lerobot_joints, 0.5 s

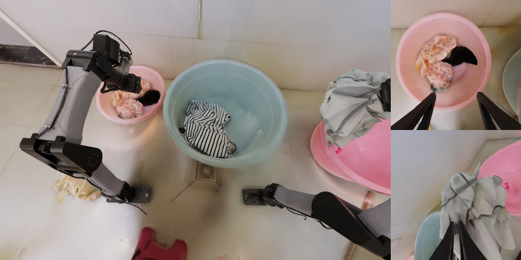R joints -29 83 125 -82 0 40, 282 -476 438, 66 -36 -65, -74 -45 -50, 10. L joints -5 110 117 -72 -4 1, 448 293 241, 41 4 -91, -7 -99 -8, 76. Camera 56 -3 728, 37 2 -93, 2 -100 -1
{"right_j1.pos": -29.1, "right_j2.pos": 83.3, "right_j3.pos": 125.4, "right_j4.pos": -82.1, "right_j5.pos": 0.3, "right_j6.pos": 40.4, "right_grip.pos": 11, "left_j1.pos": -5.1, "left_j2.pos": 109.8, "left_j3.pos": 117.2, "left_j4.pos": -72.5, "left_j5.pos": -3.9, "left_j6.pos": 0.7, "left_grip.pos": 82}

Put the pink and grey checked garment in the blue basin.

{"right_j1.pos": -40.3, "right_j2.pos": 89.6, "right_j3.pos": 129.7, "right_j4.pos": -80.1, "right_j5.pos": -0.4, "right_j6.pos": 39.7, "right_grip.pos": 0, "left_j1.pos": -3.3, "left_j2.pos": 117.8, "left_j3.pos": 114.0, "left_j4.pos": -72.4, "left_j5.pos": -8.5, "left_j6.pos": 3.0, "left_grip.pos": 83}
